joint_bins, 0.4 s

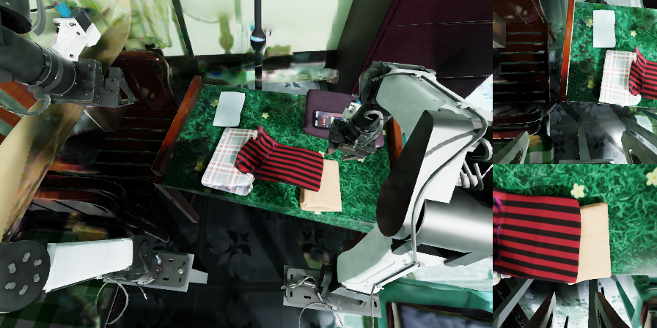R joints -7 100 75 -64 -8 4, 318 -235 169, 3 14 -99, -20 -97 -15, 40. L joints 13 77 97 -83 7 12, 276 264 382, 47 -1 -88, -1 -100 1, 95. Camera -17 -60 686, 48 10 -87, 11 -99 -5

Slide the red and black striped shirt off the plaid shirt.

134 152 109 173 128 134 108 128 128 128 128 128 128 255
